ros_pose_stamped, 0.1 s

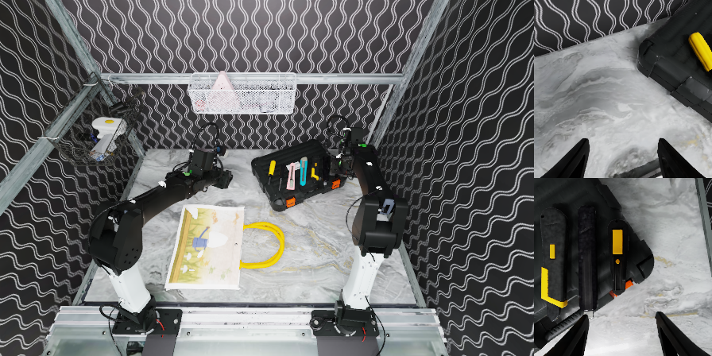R 497 -352 152, 46 -6 -88, -14 -99 0, 59. L 481 107 152, 69 -28 -67, -38 -92 0, 59. Camera -120 -68 882, 62 1 -78, 1 -100 0
right_pose: {position: {x: 0.4967, y: -0.3521, z: 0.1519}, orientation: {x: 0.968, y: -0.066, z: 0.240, w: 0.017}}
right_gripper: {position: 0.0594}
left_pose: {position: {x: 0.4805, y: 0.1066, z: 0.1522}, orientation: {x: 0.897, y: -0.178, z: 0.398, w: 0.077}}
left_gripper: {position: 0.0591}

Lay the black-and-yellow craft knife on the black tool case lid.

right_pose: {position: {x: 0.4916, y: -0.3492, z: 0.1691}, orientation: {x: 0.964, y: -0.070, z: 0.257, w: 0.017}}
right_gripper: {position: 0.0600}
left_pose: {position: {x: 0.4805, y: 0.1066, z: 0.1523}, orientation: {x: 0.897, y: -0.178, z: 0.398, w: 0.076}}
left_gripper: {position: 0.0595}
